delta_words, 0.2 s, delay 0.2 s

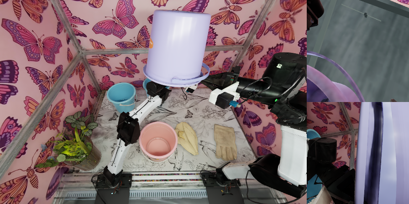R 159 275 323, -85 14 50, -1 -97 25, 7. L 148 292 440, 63 -74 -23, 40 6 92, 59. Camera 858, -2 77 64, 100 2 0

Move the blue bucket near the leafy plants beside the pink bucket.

R right 1 up 15 near 12 tipaway 3 ccw 2 tipleft 2 close 7 L left 34 down 20 away 15 tipnear 9 tipleft 4 open 1
